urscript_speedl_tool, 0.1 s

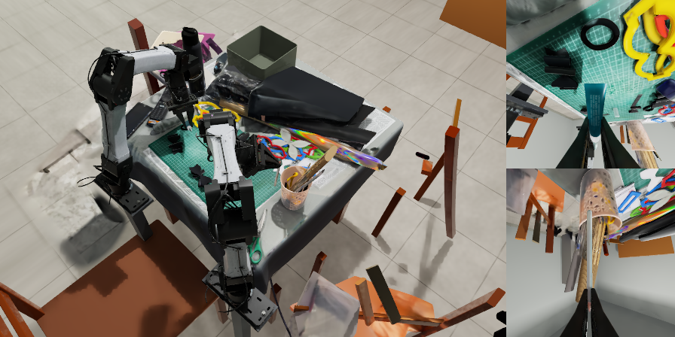R 65 818 605, 84 54 8, -7 -5 100, 6. L -222 969 886, 14 92 -35, 92 0 38, 17. Camera 1060, 0 81 59, 100 0 0

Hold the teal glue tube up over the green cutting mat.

speedl(in_tool([-0.002, 0.002, 0.004, 0.01, 0.01, -0.09]), a=5) # right
rq_move(255) # right
speedl(in_tool([0.000, 0.000, 0.000, 0.00, 0.00, 0.00]), a=5) # left
rq_move(216) # left
